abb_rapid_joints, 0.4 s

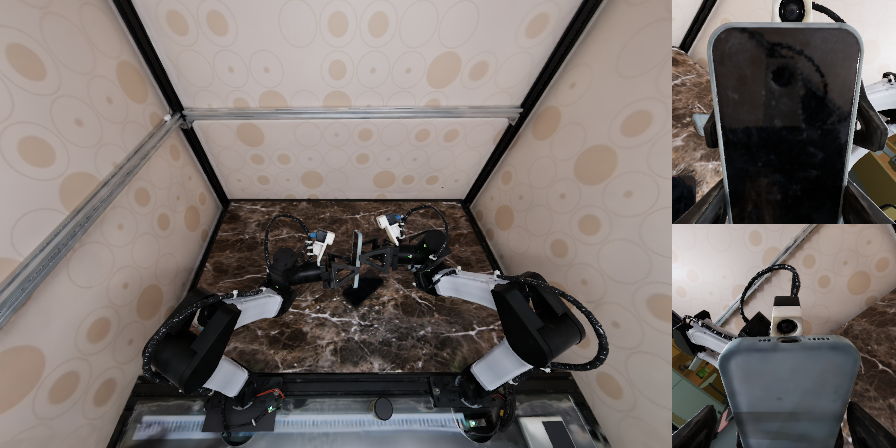R joints 23 97 44 65 -67 53, 292 -12 257, -2 100 9, 74 7 -67, 94. L joints -28 91 33 61 55 -45, 269 10 224, 14 -99 4, -74 -7 67, 74. Camera -60 61 798, 64 -1 -77, -1 -100 1
T_ROB_R: MoveAbsJ [23.2,97.1,44.5,64.5,-67.4,52.8], vmax, fine, tool0;
T_ROB_R: g_MoveTo 93.8;
T_ROB_L: MoveAbsJ [-27.9,90.9,33.1,61.5,54.6,-45.0], vmax, fine, tool0;
T_ROB_L: g_MoveTo 73.8;

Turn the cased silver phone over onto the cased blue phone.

T_ROB_R: MoveAbsJ [23.6,97.3,44.8,64.1,-66.1,51.0], vmax, fine, tool0;
T_ROB_R: g_MoveTo 94.4;
T_ROB_L: g_MoveTo 33.1;
